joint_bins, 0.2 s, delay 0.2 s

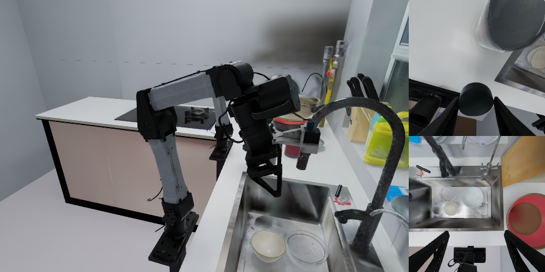R joints -12 77 97 -84 -6 -12, 276 -353 301, 44 1 -90, 2 -100 0, 95. L joints -35 72 52 -71 0 -57, 153 204 104, -1 1 -100, 38 -93 -1, 59. Camera 258 -831 604, -27 87 -40, 95 30 0

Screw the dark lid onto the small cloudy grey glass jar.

128 128 128 128 128 128 255 103 142 136 133 127 116 49
